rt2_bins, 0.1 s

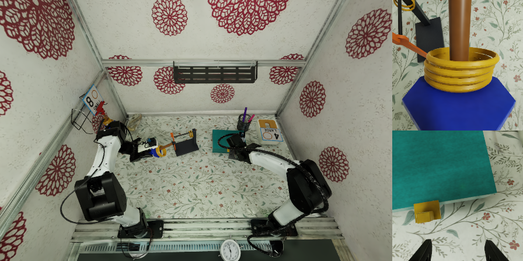R 354 -187 98, 55 -17 -82, -24 -97 4, 55. L 299 279 195, 24 -56 -79, -97 -17 -17, 19. Camera -127 54 885, 64 -1 -77, -1 -100 0

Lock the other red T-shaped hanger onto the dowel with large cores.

0 126 118 126 126 126 113 104 128 128 128 128 128 128 255
